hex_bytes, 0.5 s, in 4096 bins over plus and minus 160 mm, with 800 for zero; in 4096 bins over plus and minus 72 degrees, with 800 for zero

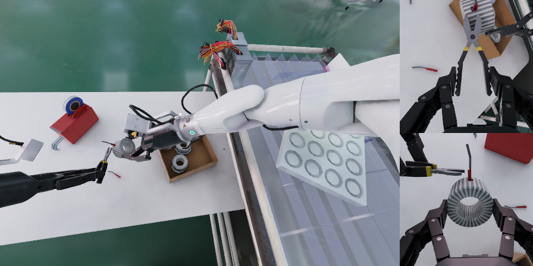R -159 569 233, -74 67 1, 0 -2 100, 62. L -227 568 145, 70 60 39, 71 -64 -29, 46. Camera 717, 14 87 47, 99 -15 0

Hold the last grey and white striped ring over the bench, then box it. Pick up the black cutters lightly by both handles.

80E7E88328008058108A98008008008008008008E9
